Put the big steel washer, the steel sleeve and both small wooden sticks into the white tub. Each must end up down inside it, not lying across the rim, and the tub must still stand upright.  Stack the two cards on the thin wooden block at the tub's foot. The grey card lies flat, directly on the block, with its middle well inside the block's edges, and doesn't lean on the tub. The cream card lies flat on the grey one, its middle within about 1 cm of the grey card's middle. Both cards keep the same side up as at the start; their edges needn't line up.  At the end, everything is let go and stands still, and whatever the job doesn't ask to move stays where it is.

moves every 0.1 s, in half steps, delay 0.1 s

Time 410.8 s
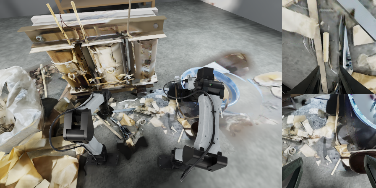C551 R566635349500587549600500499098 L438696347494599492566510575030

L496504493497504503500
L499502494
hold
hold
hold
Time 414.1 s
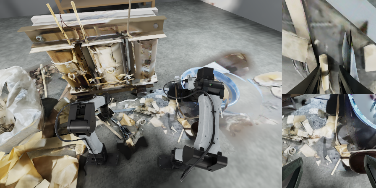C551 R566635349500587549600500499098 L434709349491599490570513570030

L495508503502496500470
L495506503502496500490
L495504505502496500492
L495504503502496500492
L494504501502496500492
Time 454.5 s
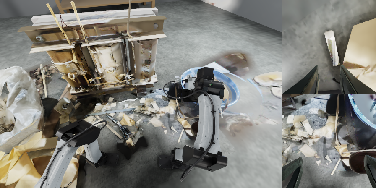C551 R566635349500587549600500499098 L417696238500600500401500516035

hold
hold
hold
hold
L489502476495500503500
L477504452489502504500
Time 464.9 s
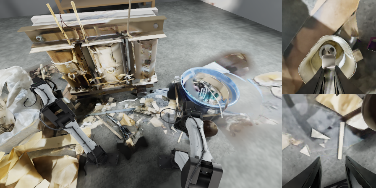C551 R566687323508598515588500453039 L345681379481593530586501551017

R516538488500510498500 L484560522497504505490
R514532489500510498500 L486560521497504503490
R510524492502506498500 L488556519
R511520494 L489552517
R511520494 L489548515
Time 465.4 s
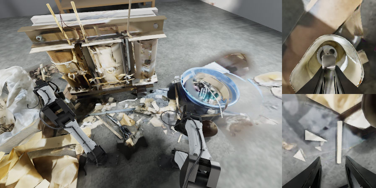C551 R568693322509599515586500449039 L344688379482594529587501550017

R511520494 L489544517499504504490
R510520492 L489544517497504505490
R509518492 L489542517
R505512493 L490540512498502500490
R503508493 L490536508502502498490
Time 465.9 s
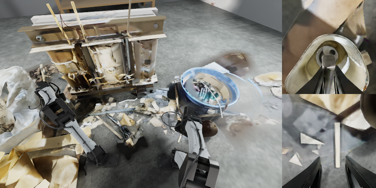C551 R569696322509598515585500447039 L344691380482594528587501550017

R503506493 L491534508
R502506491 L490530508
R502506489 L492530510
R500504492 L492528512
R501502494 L492526512
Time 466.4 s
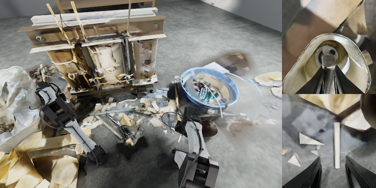C551 R569696321510598515585500448039 L344692380483595528587501550017

L494526509
L495518507
L497508505
L499498504
L498494502
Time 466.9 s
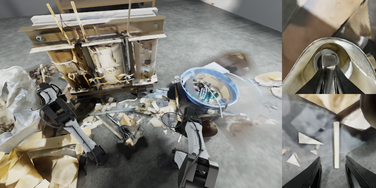C551 R570696321510598516585500448039 L343696381483595528587501549017

L500496500
L500496500
L500496498
L500496498
L500496498
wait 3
R498504490495500503500 L500496498498500500520
R498508482491498504500 L500496500500500500520
R499524476489498506500 L500496498500500500517
R495540468486496509500
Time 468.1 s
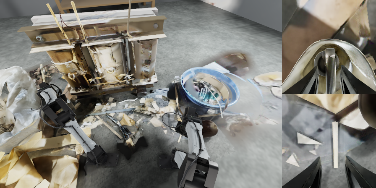C551 R570697320510598515585499447039 L343696381483594528587501549036

R492550473488494509500
R492548490493494508500
R495540503499494506500
R496532511503496505500
R497526515505498503500
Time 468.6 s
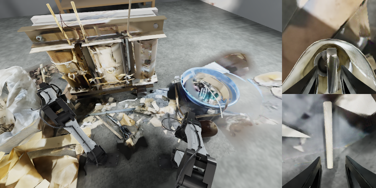C551 R570705314507600506586497448039 L343696381483594528587501548036

R497524515
R497518515
R497516513
R497514513
R493512506499498504500
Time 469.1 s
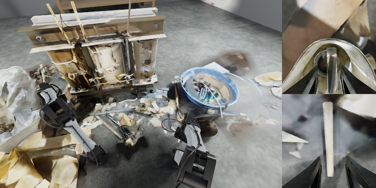C551 R570709314507599508586498448039 L343696381484594528587501548036

R489510498497498507500
R490506500497498507500
R490506500497498507500
R492506502499498506500
R492506502
R492506502
R492506502
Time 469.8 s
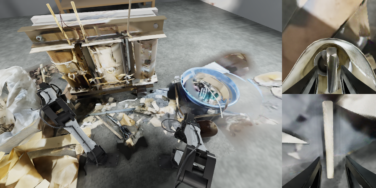C551 R570709314507599507586498448039 L343696381484595528587501548036

R492504502
R492504502
R492504502
R492502502
R492502502
R492502502
R494502501
R496502501
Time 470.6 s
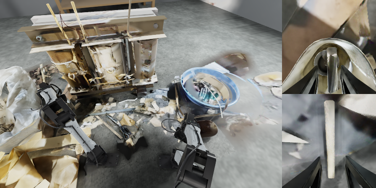C551 R570709315506600508586499449039 L343696381484595528587501549036

R496502501
R496502501
R496502501
R496502501
hold
R496502501
R496502501
R496502501
R496502501
R496502501500500500462 L500470502504500501500
R496502501500500500462 L503442503509500502500
R500500498498500498485 L505420495511500504500
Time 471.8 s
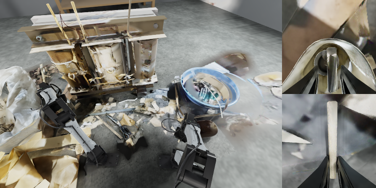C551 R569709315505600509586501449013 L343694381484594529587500548036

R501502496498500498492 L513412483511500502500
R501500496498500498492 L524416468511502502500
R502500498498500498492 L534428458512506499500
R503478503502500498492 L552458444509510494500
R504456507 L559482439506512491500
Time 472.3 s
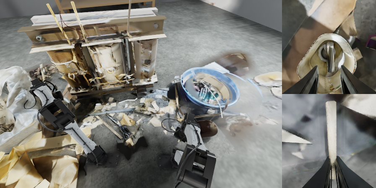C551 R569709315504600509586501449010 L346680377483592535588498548036

R492434512504496499492 L561496442506514491500
R481414516506494501491 L561500448506514491500
R462418524511492506491 L566498453506516491500
R448430523513492512491 L568498455506516489500
R454450516509496512491 L556500466504514491500
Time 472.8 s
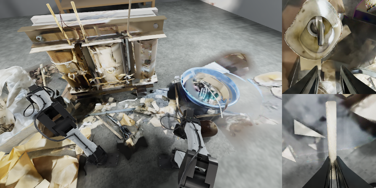C551 R565701318502599511589504454010 L359678363493593537590490542036

R447454519512496516492 L560502465504514489500
R437450530516494517491 L571506460501516485500
R425442540521492522491 L587506457498518482500
R422436547525494523491 L593500458498520482500
R447446538520500518491 L573502470499514484500
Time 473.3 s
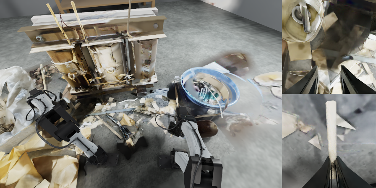C551 R552697321489598514592515463010 L369676357501592540593485534036

R444446536519500521491 L582506472496516482500
R438442538519498523491 L592508472496518480500
R448446536518498519491 L581510477494516481500
R442444535517498521491 L589504475494518481500
R435444538517498523491 L595502478495520478500
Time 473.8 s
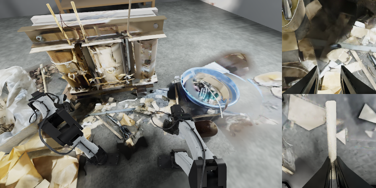C551 R541693323477596516591528468010 L380674351509592539594479527036

R419436542518494527491 L613502474493522477500
R413432545519494531491 L621500472493524475500
R413434545519494533491 L623498474490524473500
R413434545517494533491 L623498472488524472500
R411434543517494533491 L621498472488522472500
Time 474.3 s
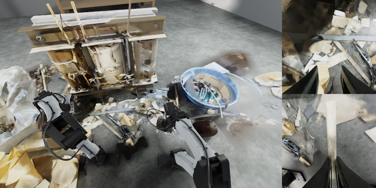C551 R527688326462591516588541476010 L395671349521591536594472516036

R410432546518494535491 L623498472486522472500
R410430546518494535491 L623498472486520472500
R408430546518494537491 L621496472484520473500
R406428549518494537491 L619496473482518471500
R406428549516494537491 L617494473482516471500
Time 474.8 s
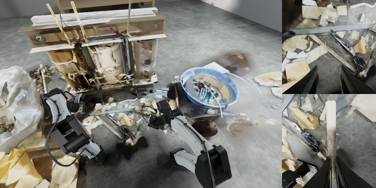C551 R512683329447583514581555482010 L414668347534589529593463503036

R416430548517496533491 L617492475482514471500
R428432546518498527491 L615490476480512472500
R449438539517500521491 L612486478480512474500
R466442534516502517491 L609482483480512476500
R478448531515502513491 L607482485480510476500
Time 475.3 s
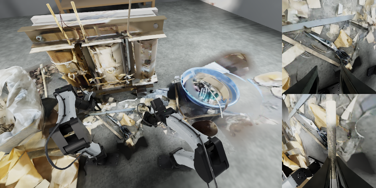C551 R502680332437576513575564485010 L432665347546586519588454494036

R481452526515502511491 L606480488479508476500
R483452526515500511491 L603480493479508476500
R483454526515500511491 L601482495479508478500
R484460522514500509491 L600484499479506478500
R491474514509500506491 L601488503479506478500
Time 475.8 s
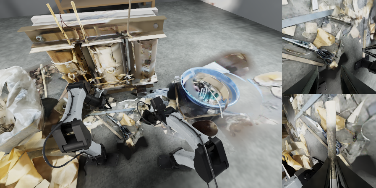C551 R500676334434574516572568486010 L451661348556582510583445487036

R497488505 L599492506477506480500
R498492502 L598496508477506480500
R500494500 L595498513478504482500
R500496500 L595498515478504484500
R500496500 L596500517478502484500
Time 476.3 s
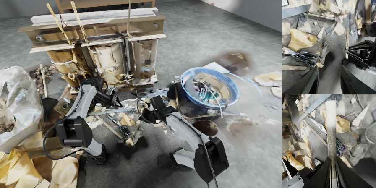C551 R499675336433572518571569488010 L469658349563577499576437486036

R500496500 L591504513481502486500
L568506510483500489500
L557516508486498491500
L551522508488498492500
L550528506489500494500
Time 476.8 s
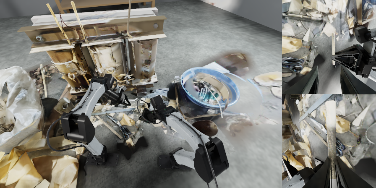C551 R499674336433572518571569488010 L481657350567574493573432488036

L545534501487500497500
L536538498485500497500
L530540498485500497500
L528540496485500499500
L527542494487500499500
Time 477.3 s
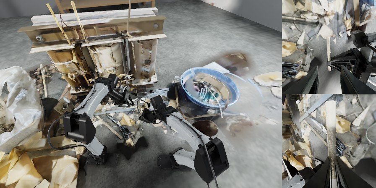C551 R499674336433572518571569488010 L487658351568573493572431488036

L529542492487502499500
L527540492487502499500
L521532493489502498500
L517532492489500498500
L514530491487500499500
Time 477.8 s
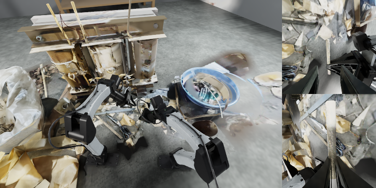C551 R499674336433572518571569488010 L489660351569572493571431489036

L514528491487502499500
L514524491490502500500
L514524491490502500500
L512522491490502500500
L507518494492500500500
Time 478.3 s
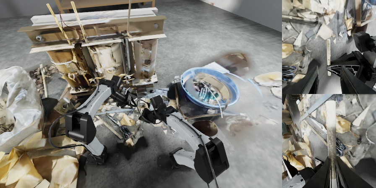C551 R499674336433572518571569488010 L490662350569572491571431490036

L502508500
L500502500
hold
hold
L506506499
L510512498502500502500
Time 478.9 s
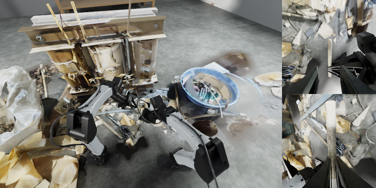C551 R499674336433572518571570488010 L491664350569572489571430492036

L525526495
L535534493
L526524499
L524520505507496503500
L519518510507496503500
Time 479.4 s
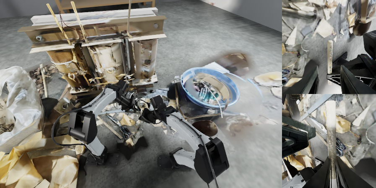C551 R499674336433572518571570488010 L496670348569571486571430493036

L520522506505496503500
L516522507505498505500
L512522510505496505500
L508520510505496505500
L506522509503496505500
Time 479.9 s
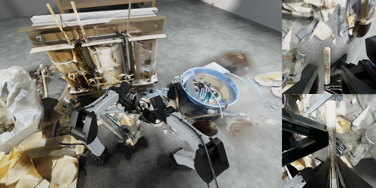C551 R499674336433572518571570488010 L501673347569571487571429493036

L502520510503496505500
L502510508505498505500
L499500506507498503500
L497498505507500503500
L495500505507498503500
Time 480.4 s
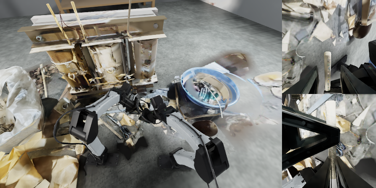C551 R499674336433572518571570488010 L502674347570571487570429493036

L495500505505498503500
L495498505505498503500
L495498505505500503500
L495498505507500503500
L495498505505500503500
L497498505505500503500
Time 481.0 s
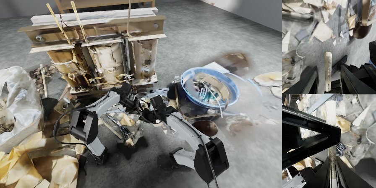C551 R499674336433572518571570488010 L502675347569571487571429494036

L497496503
L498494502
L500494502
L500494502
L500492502
